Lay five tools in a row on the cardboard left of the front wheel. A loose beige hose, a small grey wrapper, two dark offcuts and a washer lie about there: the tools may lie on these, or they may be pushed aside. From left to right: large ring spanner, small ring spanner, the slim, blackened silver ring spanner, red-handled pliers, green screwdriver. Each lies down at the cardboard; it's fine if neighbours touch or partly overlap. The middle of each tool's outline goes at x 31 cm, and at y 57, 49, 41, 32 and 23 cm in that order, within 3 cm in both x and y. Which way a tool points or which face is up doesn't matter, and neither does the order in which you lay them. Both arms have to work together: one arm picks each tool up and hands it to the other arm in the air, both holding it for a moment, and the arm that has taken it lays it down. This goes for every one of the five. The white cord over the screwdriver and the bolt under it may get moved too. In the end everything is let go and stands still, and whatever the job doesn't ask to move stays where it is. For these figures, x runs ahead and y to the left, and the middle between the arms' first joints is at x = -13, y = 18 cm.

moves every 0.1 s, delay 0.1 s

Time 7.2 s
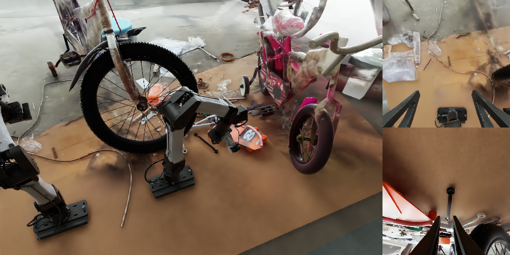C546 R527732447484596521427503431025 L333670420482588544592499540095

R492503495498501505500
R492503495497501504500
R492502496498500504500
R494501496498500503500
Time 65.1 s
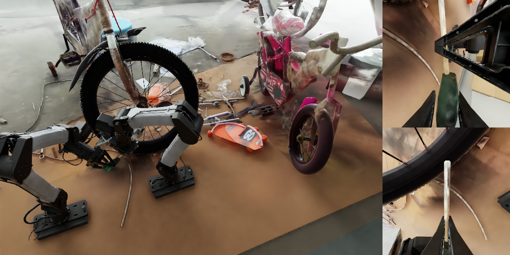C546 R425720420481597514581524447007 L418717402582554481549417475036

L499498502503499500467
L499498502502499501468
L499499502501499501469
L499499502500499501469
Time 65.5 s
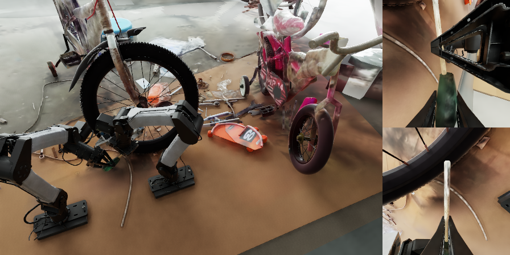C546 R425720420480597514582524447007 L418717402582554481548417472032

L499499502
R502502499499499499518
R503502498499498498518
R514495500498495498515 L498501500499499502471
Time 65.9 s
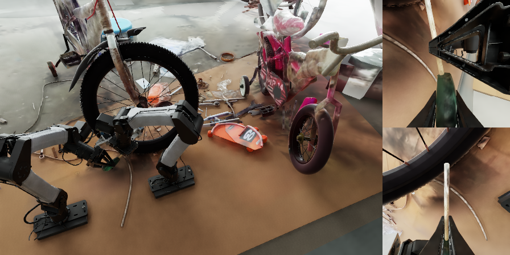C546 R425720420480597514582524447016 L419717402582554481549417473030

R525487502497492497500 L499501498500501502471
R542474505497487500500 L488503487498500506471
R553465506498483502500 L476505476495499510490
R560463509501481503500 L458508462493496517490
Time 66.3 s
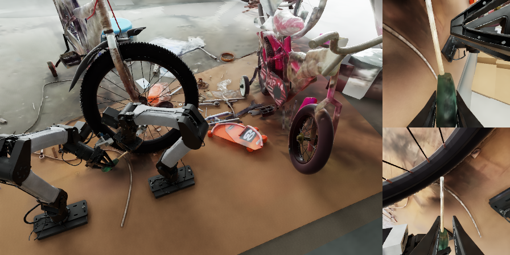C546 R432714423478597513582526449024 L417717400580557481553418478030

R561465510504479502500 L443513452491494523490
R555472511507477499500 L431517477498486527490
R548476510508474497500 L424518505505480528490
R541480511509472495500 L430515544511480523490
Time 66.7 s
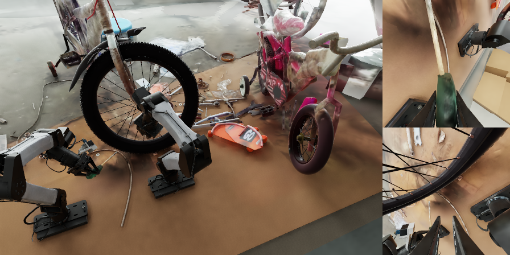C546 R452701431473594521582534454024 L400719395569572492572431492030

R539480515511472495500 L439510569515484519490
R539482518512471495500 L451506588517490515490
R540483521514470495500 L457506597519492514490
R544483524516468495500 L463509598519493513490
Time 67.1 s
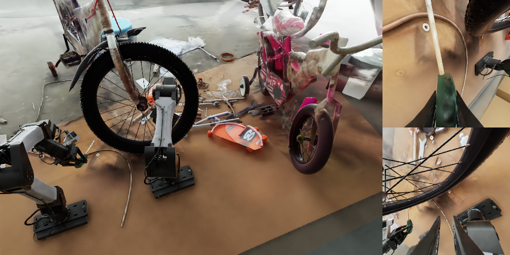C546 R469694438478593528588532465024 L382723413554583512584445503030

R548483527519467495500 L465510599519493512490
R558486531521466495500 L470514599517493513490
R565491534522465495500 L474517598517494514490
R570502542523460495506 L484523586514495516490
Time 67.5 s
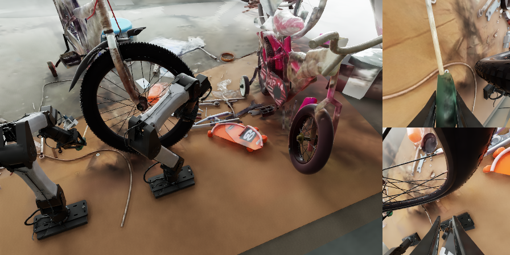C546 R490690447478591535594529484024 L373727441544586526588454505030

R573512549524456495506 L492527575512496516490
R562527559523451496505 L499531552508497515490
R550535564522448496500 L502533536505498514490
R528542567520446495500 L501527522503499512490
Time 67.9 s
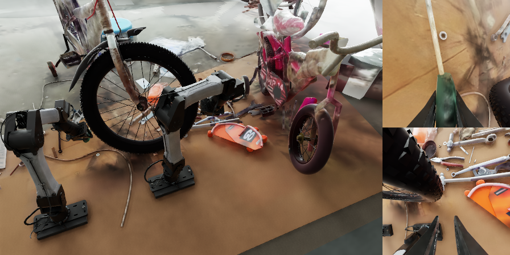C546 R515698461465587535593529522030 L373737459532589532593465506030

R511545567519446495500 L499523514502500510490
R493546564518446495500 L498517509502500507490
R485547561518447496500 L498514505501501505490
R480547553516452497500 L498512503501502504490
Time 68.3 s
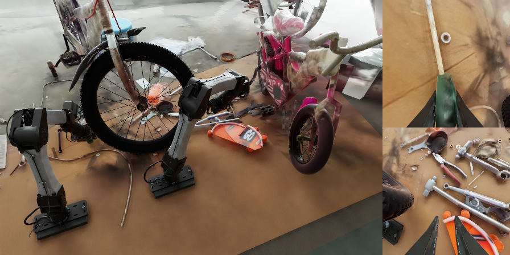C546 R520714482453585524568518571030 L374742462525591532595471508030

R478546547513456497500 L499511502501503504490
R479540536511464498500 L499511502501503503490
R482534529509469499500 L499510502501503503490
R485526519506478500500 L499510501501503503490
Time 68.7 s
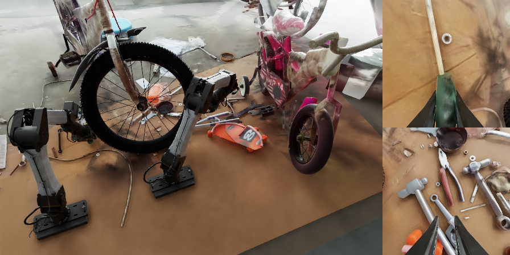C546 R513728498449585512532506594030 L374743462524592532596472509030

R488521513503484501500 L499510501501503503490
R490514504501490503500 L499508501501502502490
R493509500500494503500 L499505502501502502490
R495507496499497504500 L500503501
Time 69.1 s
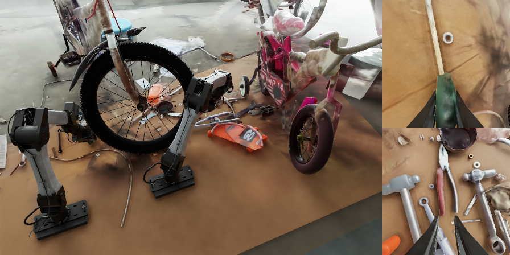C546 R510733504450586509517500598030 L374745462523592533596473508030

R495506495498498504500 L500503499
R495506495498499504500 L500503498
R495506496498499504500 L500503497
R495506496498499504500 L500503497
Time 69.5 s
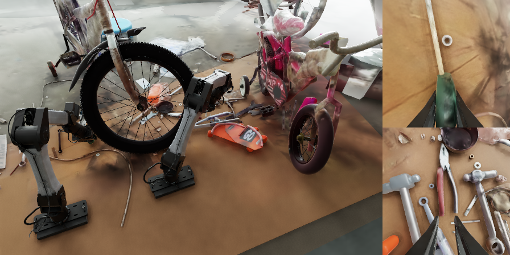C546 R510733504450586509516499599030 L374745463522592534596474507030

R496505496498499504500 L500503497
R496502496498500504500 L500503497
R496499497499501503500 L500503497
R497497499 L500503497
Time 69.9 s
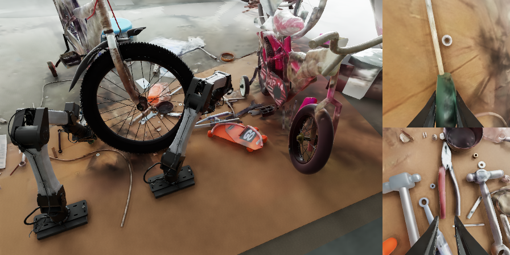C546 R510735503448585506514501599030 L374745463522592534596474506030

R498497499 L500503497
R499498499 L500503497
R499498499 L500503497
R499498499 L500503497
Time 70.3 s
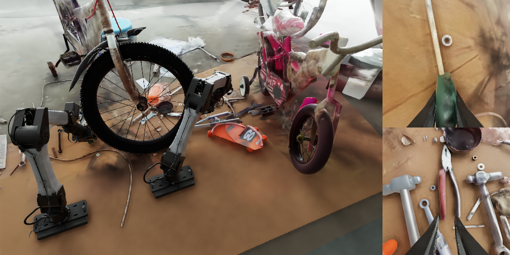C546 R509735503447585507515501599030 L374745463522592534596474506030

L500503497
L500503498
R501498500 L500503497
R501498500 L500503497
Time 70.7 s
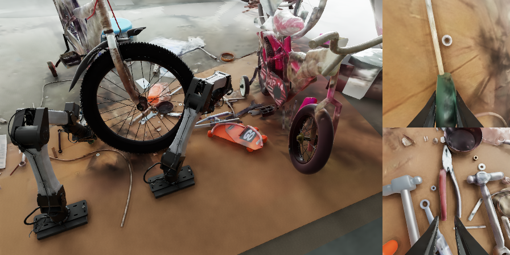C546 R509735503447584506515502599030 L374745463522592534596474506030

R501498500 L500503498
R500498500 L500503497
R500498501 L500503497
R501497501 L500503497
R501497501 L500503497
R501497501 L500503497
R499501503500503501500 L500500498
R496506505499507503500 L500498499
R494513503496511506500
R493520502494514508500 L500498500
R495522502496510506500 L500498500499500500514
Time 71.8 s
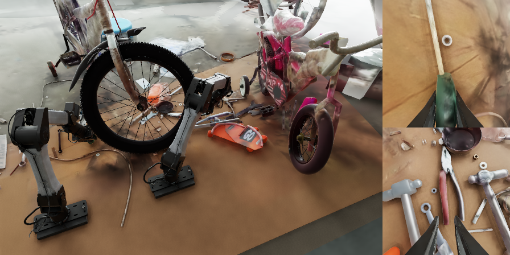C546 R507737502444583506521507597030 L374745463522592534596474506030

R495524503498506503500 L500498500499500500507
R496522503500502502500 L500498500499500500514
R496521502500501501500 L498499499498500500506
R498516503 L498499499498500500506
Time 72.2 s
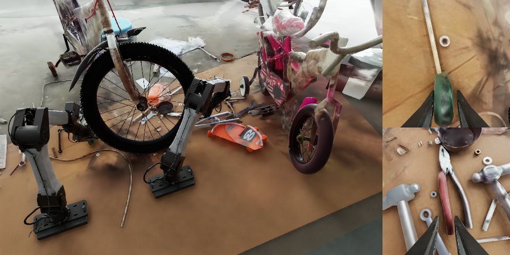C546 R505741501441581507527512596030 L374744463523591534596473505042

R499513502 L497500499
R501510502501498499491
R501509502501496497491
R502508501502493495489
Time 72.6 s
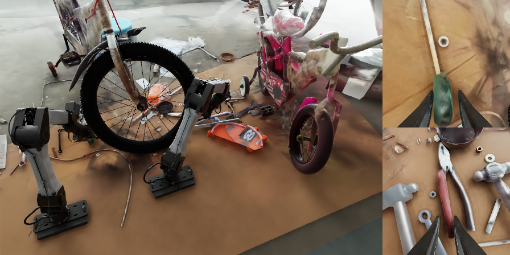C546 R505742501441581507527512595025 L375744463524591533596473505045

R502508500503490493494
R501508499503490493493
R500507498503490493495
R501505498503492495495
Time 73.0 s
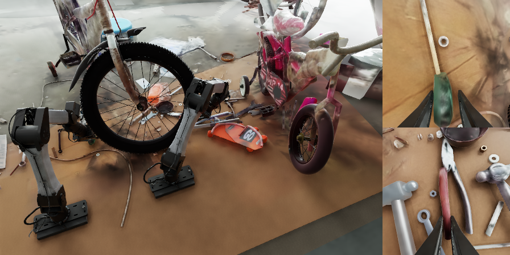C546 R505743500443582505523510597016 L375744463524592533596473505045

R501503501503494496500
R501503501502495496494
R502504501502496496490
R502503501502496496490
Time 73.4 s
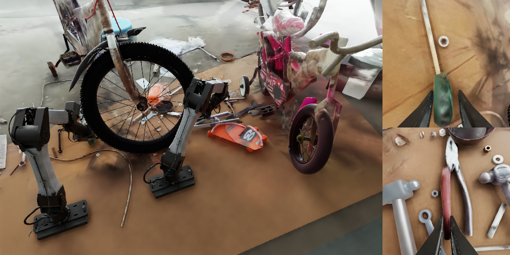C546 R504743500444583504521509597015 L375744463523592533596474505045

R501503501502496496490
R501504501502496496490
R502504501501496497490
R502504500501497498490
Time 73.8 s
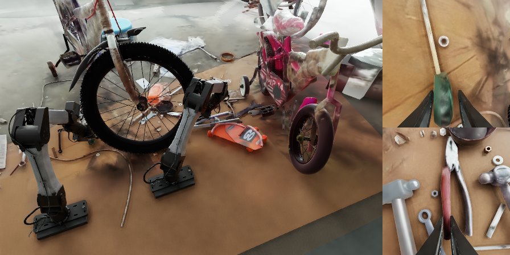C546 R504743500445583505520508598015 L374744463523592533596474505045

R502504500
R502504500
R502504500
R501504500
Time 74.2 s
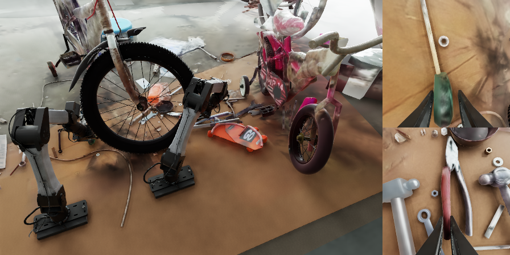C546 R504743500445584505518506598015 L374744463523592533596474505045

R501503500
R501503500
R501503500
R501503500
R501503500
R501503500
R501503500
R501503500
R501503500
R501503500
R501503500
R501503500
R500503500
R500503500
R500503500
R501503500
R504493493496497497490
R507483487493494495490
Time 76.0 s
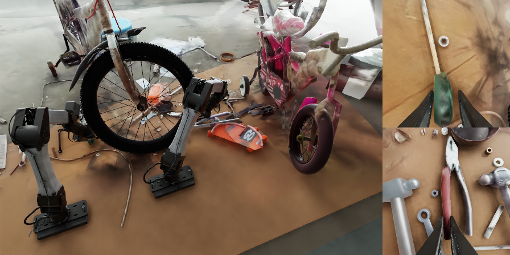C546 R504743500446584504517506598015 L374744463523592533596474505045

R512472482493494494490
R516463476494496495490
R524455464493501497490
R534447455493506498490
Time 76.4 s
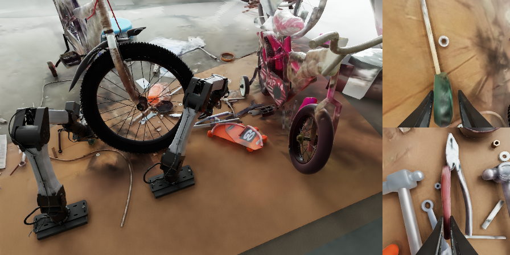C546 R509741498453588497513510599015 L374744463523592533596474505045

R547441443493511495490 L501498499501500499500
R555437434493515492490 L502497498501501498500
R549436427494514490490 L502486492504504496500
R540439419490513488490 L501474485507507494500
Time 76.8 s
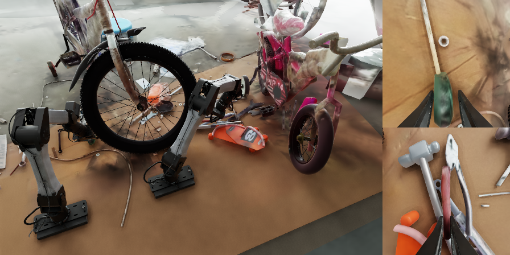C546 R527734484461592495524516596015 L374744463524592532596474505045

R518444414487509488490 L496458474512511493500
R503446411484505487490 L495442471519515493500
R482450408481500487490 L499431468527519495500
R471454405478497487490 L503430464530521498500
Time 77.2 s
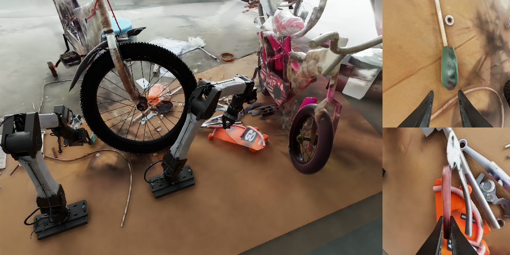C546 R539723461476596488538521590015 L369737450528590533595470501045

R443459423486494495490 L515436460531524502506
R422462441493490500490 L523441460530525505506
R404470464503487507490 L536447468529528509507
R393477479510484513490 L544451475529529511500
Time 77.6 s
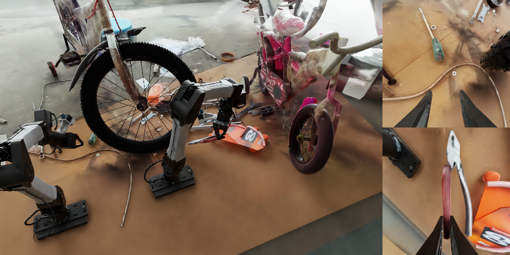C546 R526716439489595470535532588015 L370720434531582548595477479051

R390484489516484519490 L553457482527532512500
R388488494519484524490 L557461484526533513500
R388491497522483528490 L554464488526531514500
R387492499524482531490 L553466489527530514500
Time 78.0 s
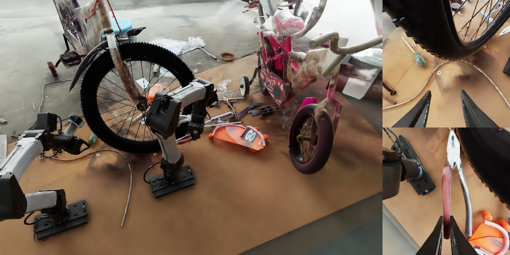C546 R498713437487597480511522597015 L386709425538575554585496447054

R390492498525481533490 L550473490527529513500
R394491499527481534490 L549478493527528511500
R406489498524483533490 L543486497524525508500
R416488496521484533490 L539489500522522506500
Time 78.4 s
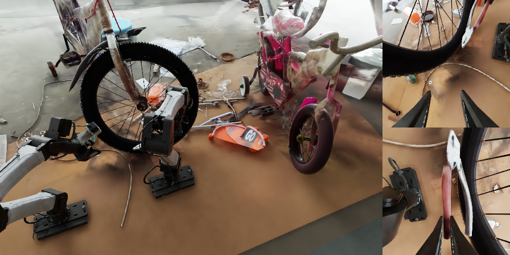C546 R469715436471596494479500598015 L401707417544573552563517424054

R431487494516487530490 L531489502519517503500
R441486492512489528490 L527488503516514500500
R454486490508492524490 L521484505513509497500
R462486488505493521490 L517482507511506495500
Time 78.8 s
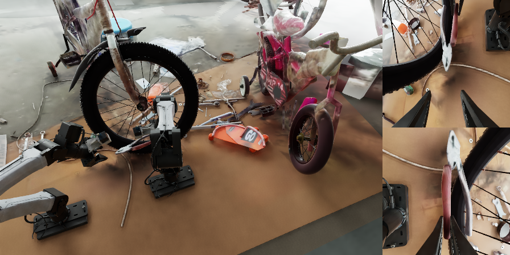C546 R452716433457590500462482591015 L407711414546574550547527416054

R471485490503496518490 L514480508511505494500
R476485492501498517490 L514480508510505493500
R480484494501500516490 L514480508510505493500
R481484494501501515490 L514480508510505493500
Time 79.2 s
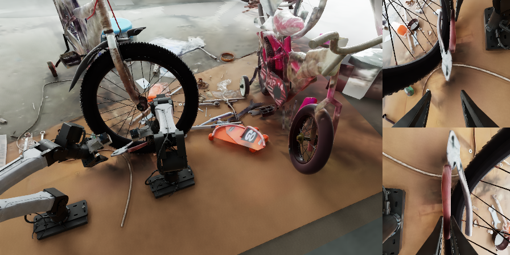C546 R449716432454589500458478588015 L408711414546574550546528416054

R482485493500501515490 L515480507510505493500
R482485493500500515490 L513482507509504493500
R483486493500500514490 L511484505507503494500
R484488494499500512490 L508487504505502495500
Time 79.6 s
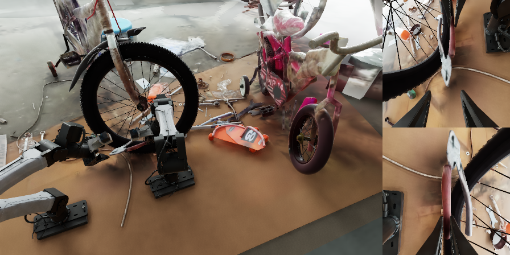C546 R448715432451587502459475588015 L409709415549570552545531416054

R487491495498499510490 L505492503503502497500
R490493496498499508490 L503496502
R492495497498499506490 L501498501
R495496498499499504490
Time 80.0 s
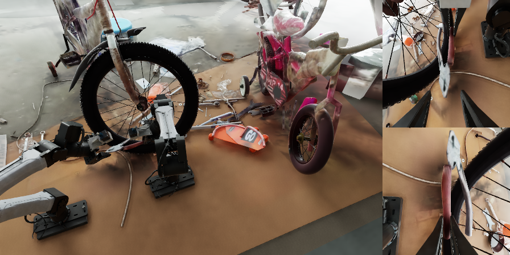C546 R445713431445583503462472588015 L411706416552566554544533417054

R497498499
hold
hold
hold
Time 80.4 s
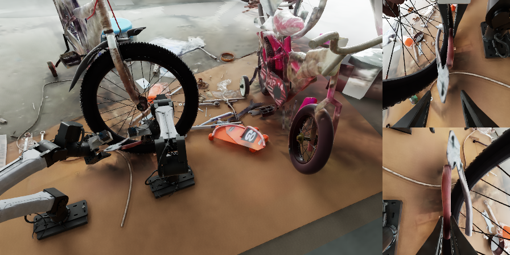C546 R444712431442581502462471588015 L412706416553566554544533417054

hold
L504500508502500499500
L509499517505500498500
L510506521505500498500
L509516522502499499500
L505521515500499500500
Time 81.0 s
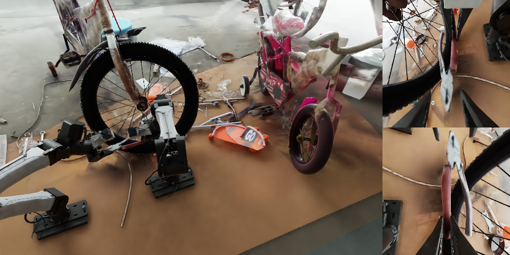C546 R444712431442581502462471588015 L414707420553564555544534417054

L503520509499499501500
L501512504500499500488
L499507502500499500488
L499505501500499500478
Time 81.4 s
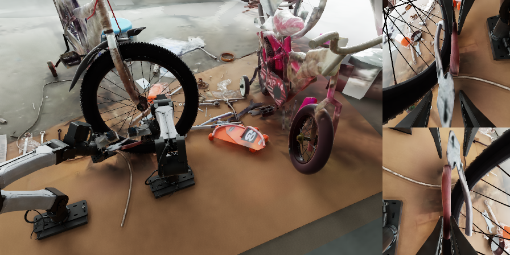C546 R444712431442581502462471588015 L415713422552566553544533416046

L498505501500499501484
L498505500499499501472
L498505500499499501480
L498505501500499501474
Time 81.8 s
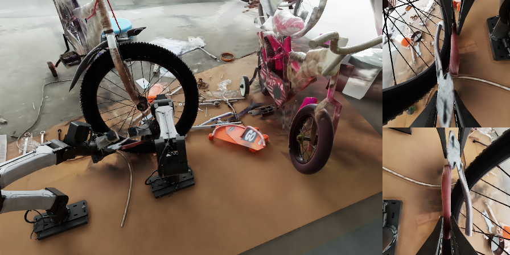C546 R444712431442581502462471588015 L415713422553566553544533416027

L498505501500499501475
L498505501500499501475
L497504500
R500500499500500500514 L497504500
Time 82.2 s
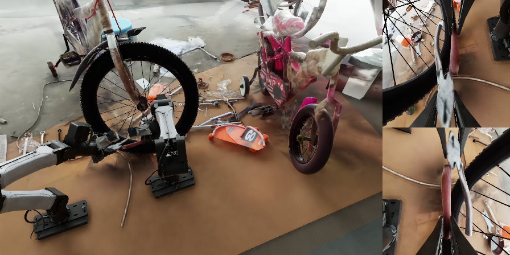C546 R444712431442582502462471588015 L415713422553566554544533416027

R500500498499500500510 L497504499
R506496492498500498515 L498503499
R513493488498501494507 L502492503
R522484494505507489505 L498487500501498498490
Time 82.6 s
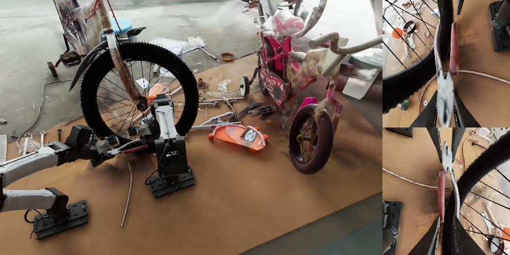C546 R444711430441581501462471588028 L413720420548572550543530415027

R529479502512512485500 L491492492497496499490
R529479505515513484500 L475499476490492503490
R526484504514512485500 L462504463485487505490
R520494503509509488500 L447508449481481508490
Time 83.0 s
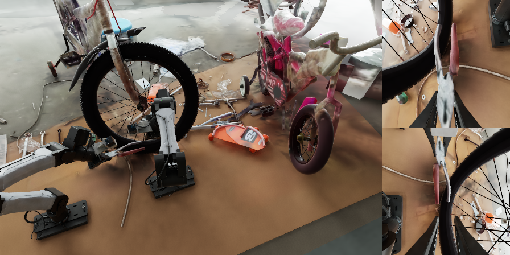C546 R448701430446582518467459585031 L408720416545576548545527415027

R516499503506507490500 L437511439478477510490
R512502503503505492500 L434510448481470509490
R510503504502504493500 L434508460486465508490
R509504505501504494500 L441501494495461504490
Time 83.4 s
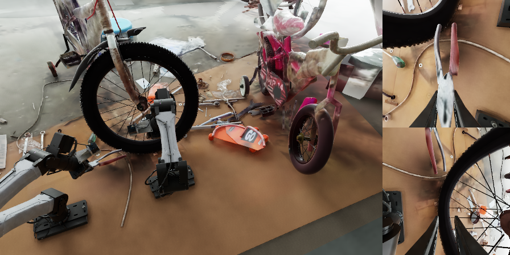C546 R450698430450583525468456584031 L391721403528584546563521425027

R509504505502504494500 L446494523504458501490
R509504505502503494500 L451489556512456497490
R509504505502503494500 L456484580519457494490
R507504505501503495500 L461486594523459491490
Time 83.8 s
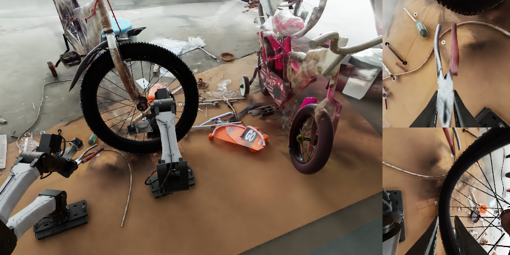C546 R451698430452584525469457584031 L373722408503585552588522458027

R506503503501502496500 L464487600526462489490
R503502503 L466489601529464488490
R501501502 L467489601530465488490
L469495593529467489490
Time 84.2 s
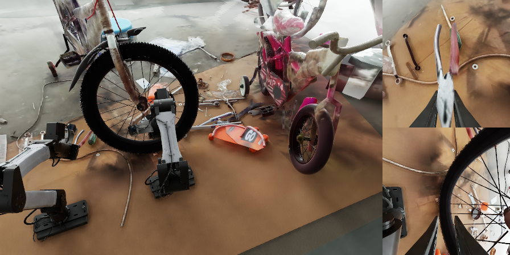C546 R453699430456586526469458585031 L363729431490582557599516495027

L472498585527469490490
L478505567523474492490
L483511551519477493490
L488510534514482495490
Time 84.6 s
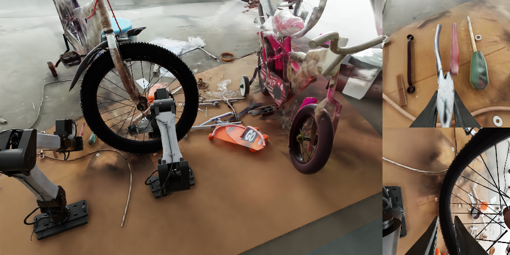C546 R453699430456586527469457585031 L358740449481577561597507522026

L492509523511486497490
L495504517509490499490
L496505511506492500490
L497505505503495500490
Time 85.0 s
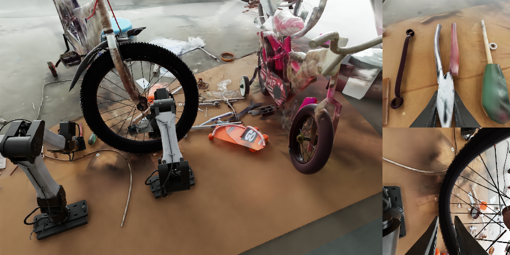C546 R453699431456586527469457584031 L355745454477574563594501534026

L499505502501496500490
L499506499
L499506498
L500506498
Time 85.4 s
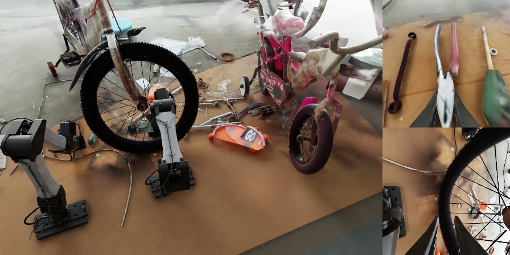C546 R453699431456586527469457584031 L355745456475572564593500536026

L500506498
L500506497
L500505497
L500506496
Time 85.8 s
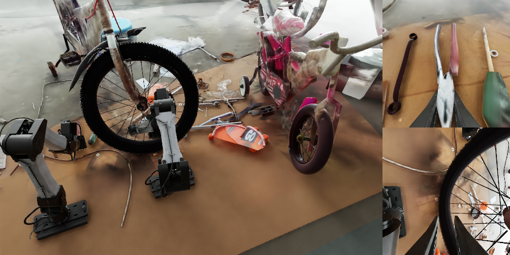C546 R453699431456586527468457585031 L355745456474571565593500537026

L500505496497500499490
L500505496497501500490
L500503497496501500490
L500500498496501499490
L500499499497501499490
